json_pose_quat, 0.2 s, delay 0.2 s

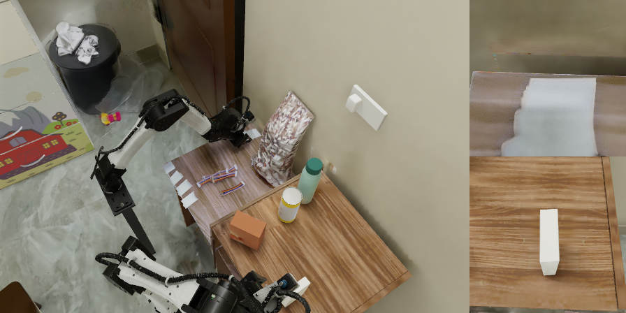R 220 -416 401, 71 3 -70, 4 -100 0, 94. L 571 245 13, 72 2 -70, 2 -100 0, 57. Camera 46 -520 1285, 28 46 -84, 85 -52 0
{"right": {"position": [0.220, -0.416, 0.401], "rotation": [0.009, -0.922, -0.016, -0.387], "gripper": 0.094}, "left": {"position": [0.571, 0.245, 0.013], "rotation": [0.006, -0.921, -0.009, -0.390], "gripper": 0.057}}

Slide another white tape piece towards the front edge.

{"left": {"position": [0.564, 0.245, 0.006], "rotation": [0.006, -0.927, -0.012, -0.375], "gripper": 0.048}}
